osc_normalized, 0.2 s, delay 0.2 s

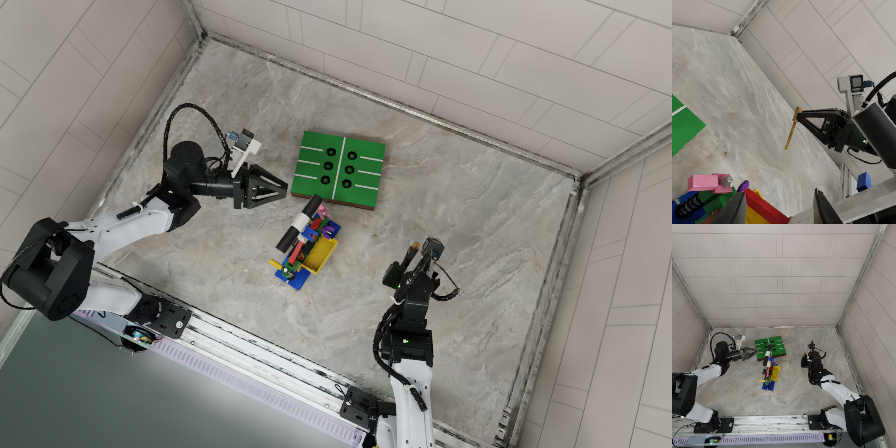R 349 -218 144, 84 13 -53, -6 99 16, 13. L 348 90 219, 35 -93 -11, -63 -32 71, 37. Camera 128 -128 1012, 24 10 -97, 40 -92 0

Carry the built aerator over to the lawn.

[-0.162, 0.257, 0.140, 0.022, -0.222, 0.222, 1.00, -0.068, -0.018, -0.075, 0.005, -0.283, -0.168, 0.21]
